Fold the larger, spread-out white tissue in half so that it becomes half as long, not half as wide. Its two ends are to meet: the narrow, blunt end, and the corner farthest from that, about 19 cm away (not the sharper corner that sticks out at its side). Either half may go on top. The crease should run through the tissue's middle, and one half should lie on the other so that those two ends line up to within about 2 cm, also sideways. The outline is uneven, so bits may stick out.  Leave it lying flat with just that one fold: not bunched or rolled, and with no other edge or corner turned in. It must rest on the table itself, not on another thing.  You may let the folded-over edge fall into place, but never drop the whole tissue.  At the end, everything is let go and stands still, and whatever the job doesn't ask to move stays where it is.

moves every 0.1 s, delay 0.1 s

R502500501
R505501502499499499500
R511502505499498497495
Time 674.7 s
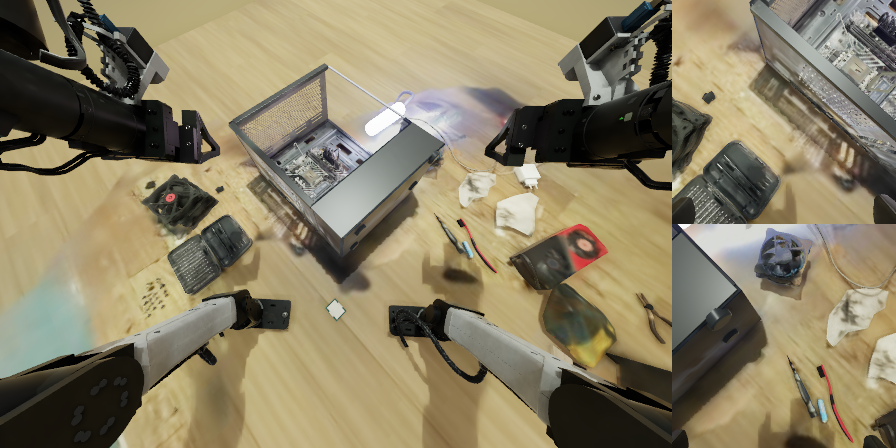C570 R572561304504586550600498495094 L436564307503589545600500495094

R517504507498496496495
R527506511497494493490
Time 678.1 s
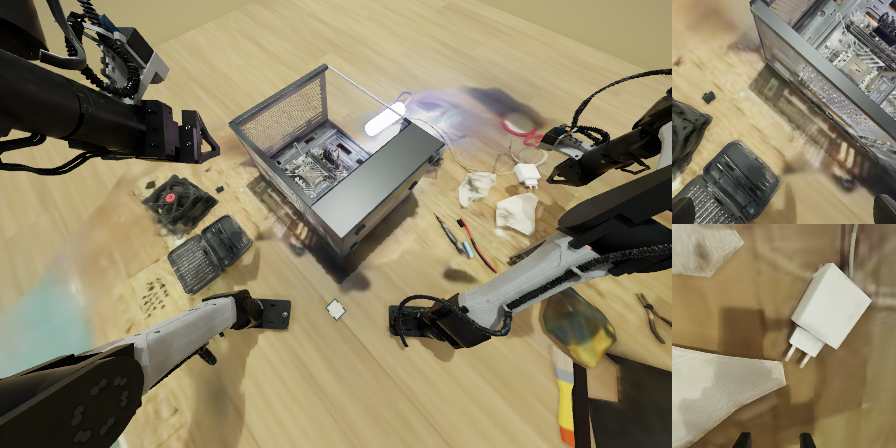C570 R651616327517596521581474553026 L436564307503589545600500495094

R520517499496495497500
R518518499496496498500
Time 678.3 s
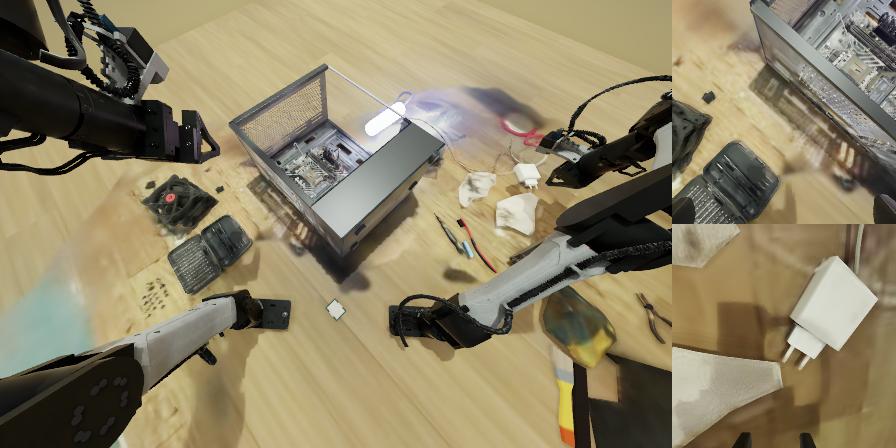C570 R653618328517596520579474555026 L436564307503589545600500495094

R515517497496496499500
R514515497496497499500
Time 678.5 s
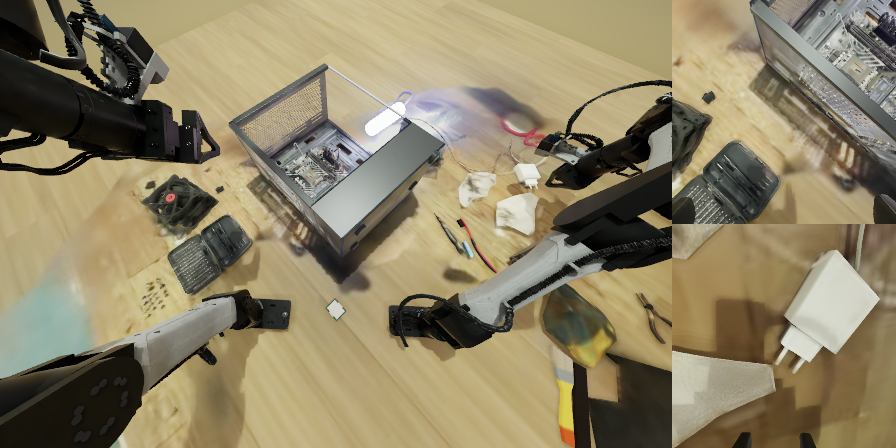C570 R655621328518596520578474557026 L436564307503589545600500495094

R511513496496498499500
R509513494496498500500
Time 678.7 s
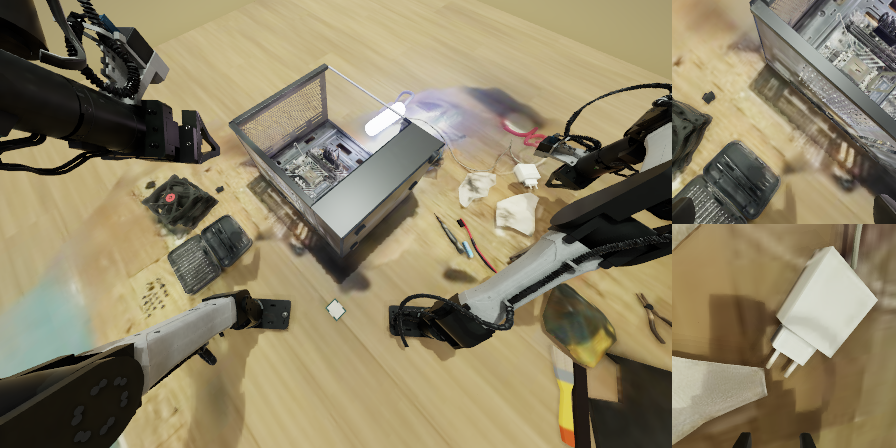C570 R657622329518596520577474558026 L436564307503589545600500495094

R508513494496498500500
R509513494496498500500
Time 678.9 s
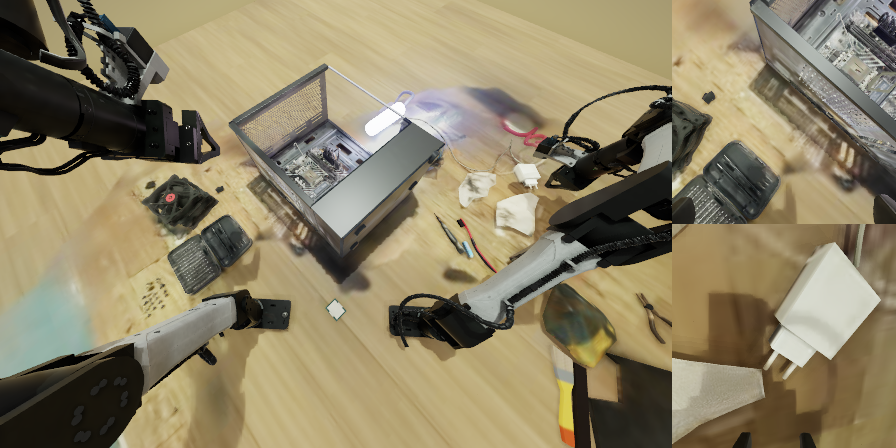C570 R658623329518596519576474559026 L436564307503589545600500495094

R508512494496499500500
R507511494496499500500
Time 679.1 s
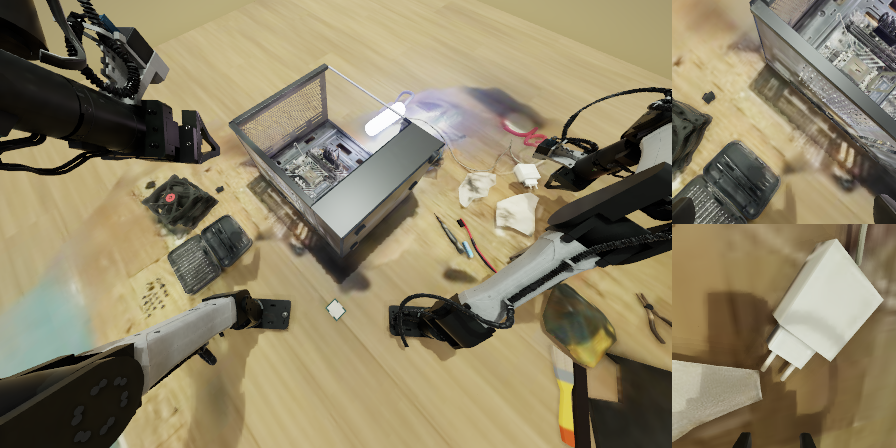C570 R659624329519596519576474560026 L436564307503589545600500495094

R506510494496499501500
R505509494496499501500
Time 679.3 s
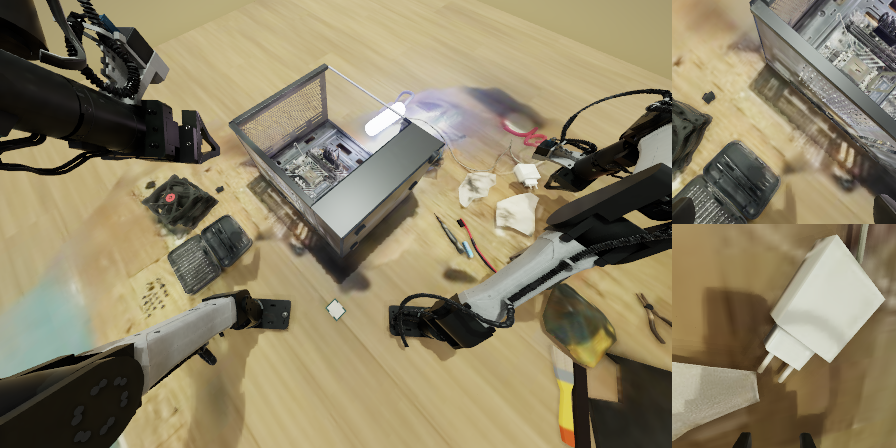C570 R659625329519596519575473560026 L436564307503589545600500495094

R503509492496500501500
R501509490496500502500
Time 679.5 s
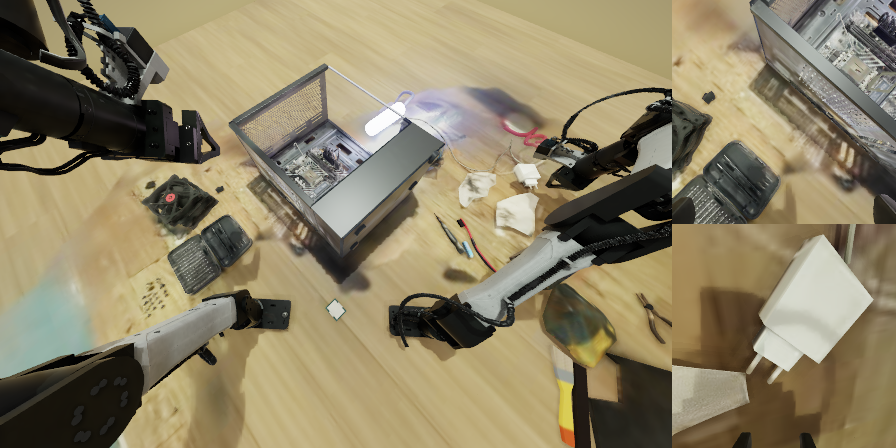C570 R661625330520596520575472560026 L436564307503589545600500495094

R500509490496500502500
R499510489495500502500
R499510490495500503500
R498510490495500503500
R499509490496500503500
R499509491496500502500
R499509491496500502500
R499509490496500502500
R498510490496500503500
R498510490496500503500
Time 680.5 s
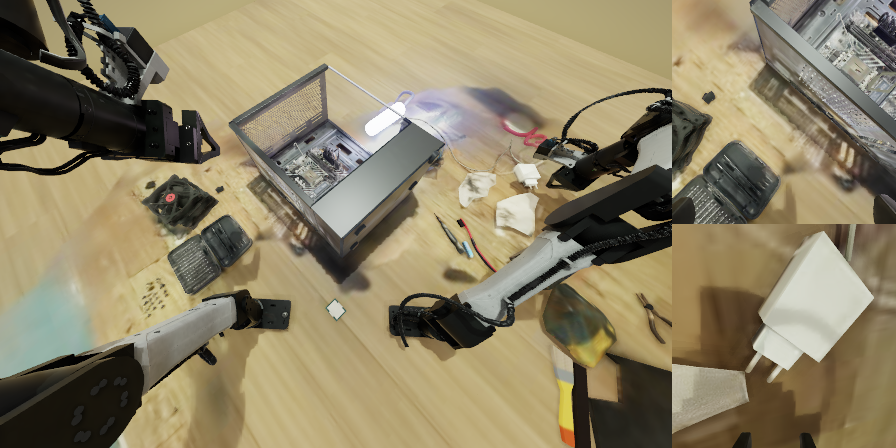C570 R661625330520596520575472560026 L436564307503589545600500495094

R499508490496500502500
R499508490496500502500
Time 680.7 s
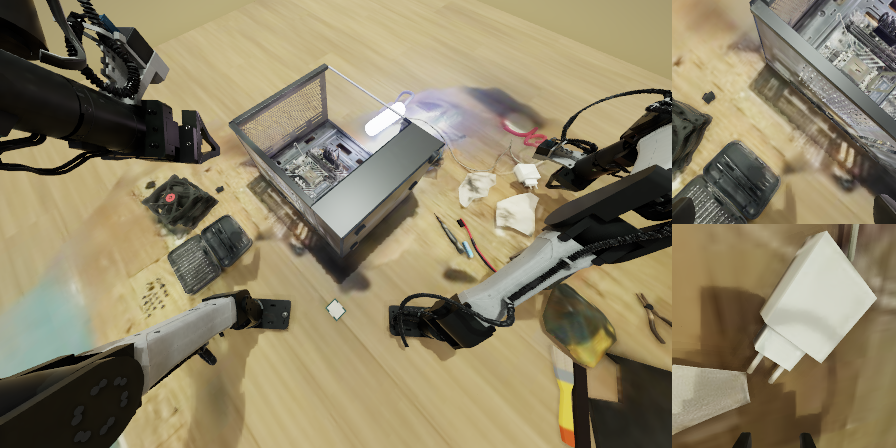C570 R661625330520596519575472560026 L436564307503589545600500495094

R499508490496500502500
R499508490496500502500
R499508490496500502500
R499508491496500502500
R499508491496500502500
R499507491496500502500
R499508491496500502500
R499507491496500502500
R499508491496500502500
R499508491496500502500
R500511488495500503500
R501515486494500504500
R501519484493500504500
R502521485493500504500
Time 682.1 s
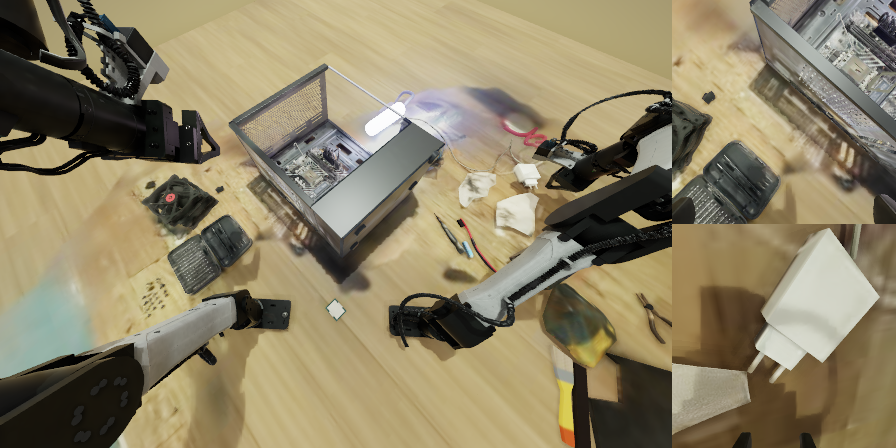C570 R661626329520596519575473561026 L436564307503589545600500495094

R501521485493500505500
R500520486493500505500
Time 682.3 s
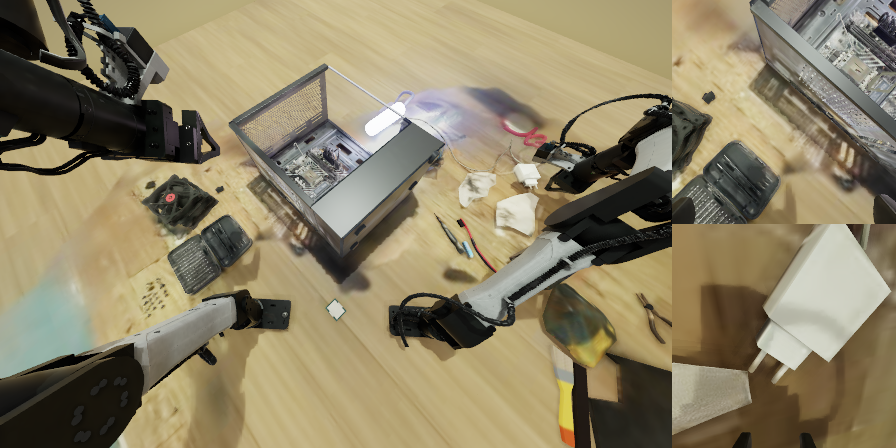C570 R662627328519596518575474561026 L436564307503589545600500495094

R500516487494500504500
R499515487494500504500
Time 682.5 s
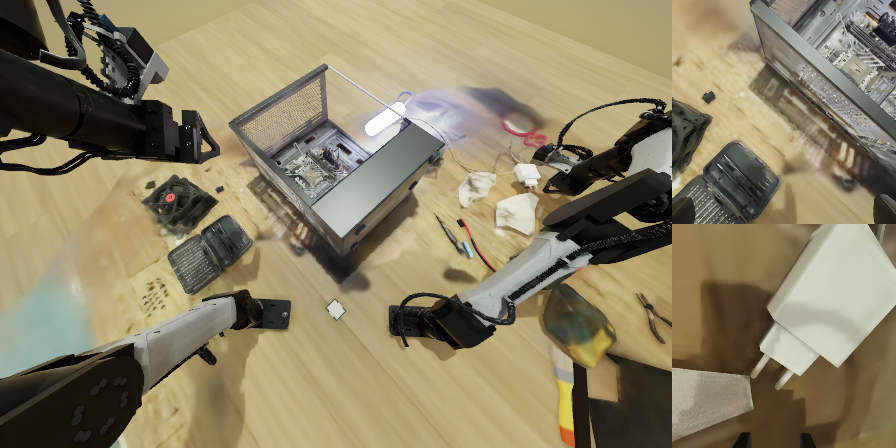C570 R662630328518597517575475561026 L436564307503589545600500495094

R499515488494500504500
R498514488494500504500
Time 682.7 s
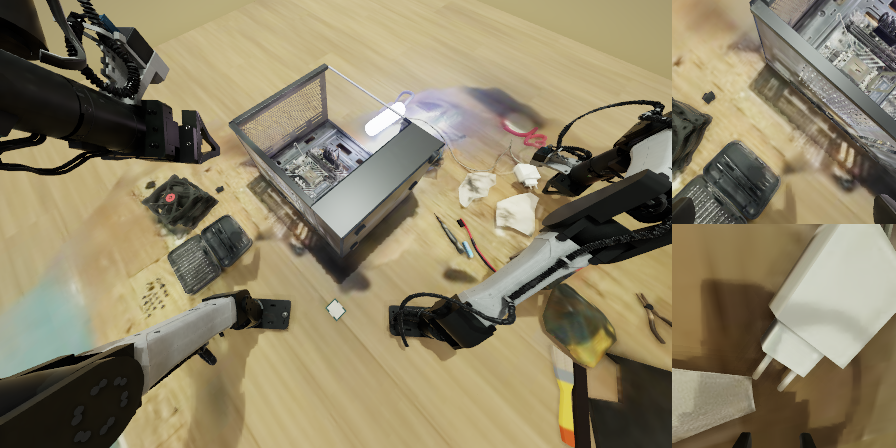C570 R662630328518597516575476561026 L436564307503589545600500495094

R498514488494500504500
R498511488494500503500
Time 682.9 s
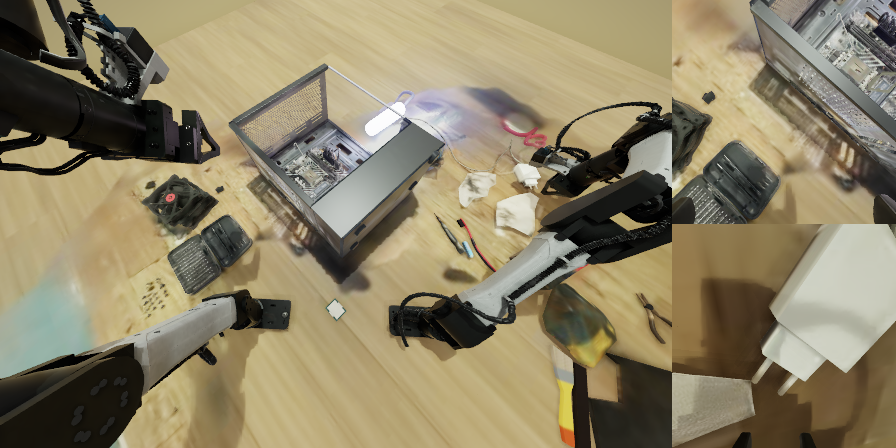C570 R662631327517597516576477561026 L436564307503589545600500495094

R498509489495500503500
R499509489495500503500
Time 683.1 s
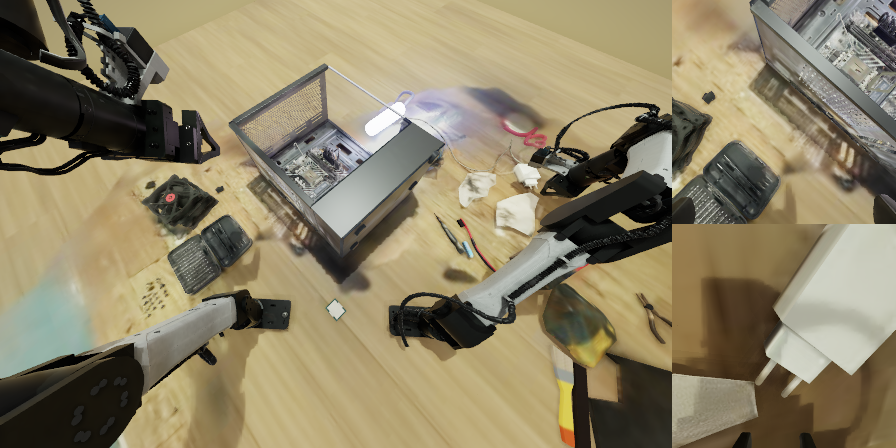C570 R662632327517597515576477561026 L436564307503589545600500495094

R498509489495500503500
R498509489495500503500
R498509489495500503500
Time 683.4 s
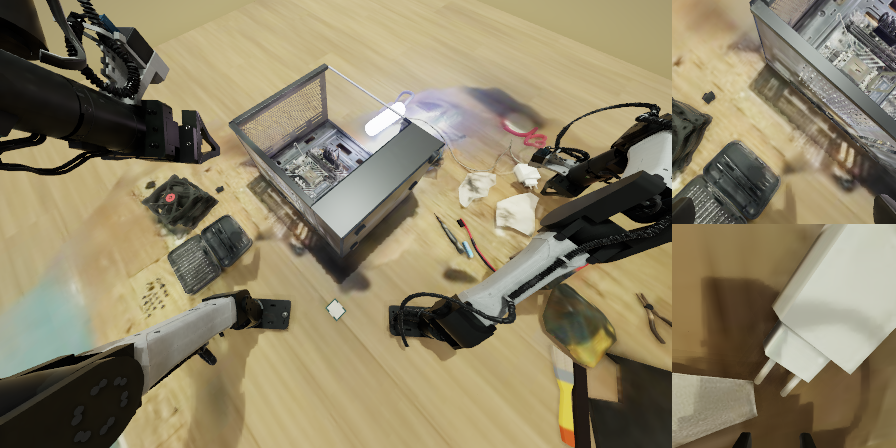C570 R662631327517597515576477561026 L436564307503589545600500495094

R498509489495500503500
R498509489495500503500
R498509489495500503500
R498509489495500503500
